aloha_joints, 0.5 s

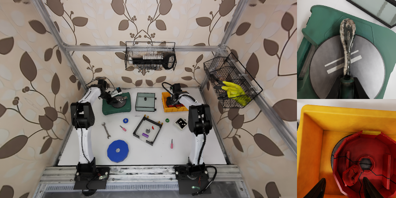R joints 7 120 91 -33 0 1, 507 -239 68, 47 6 -88, 12 -99 -1, 61. L joints -1 134 115 -56 26 57, 515 229 76, 24 -44 -87, -87 -49 1, 21. Camera -121 -35 885, 63 -1 -78, -1 -100 0
[-0.017, 2.338, 2.014, -0.974, 0.447, 1.000, 0.22, 0.121, 2.095, 1.591, -0.568, -0.001, 0.011, 0.65]

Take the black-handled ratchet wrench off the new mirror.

[-0.002, 2.303, 2.184, -1.148, 0.438, 0.964, 0.11, 0.207, 1.985, 1.678, -0.849, 0.026, 0.062, 0.47]
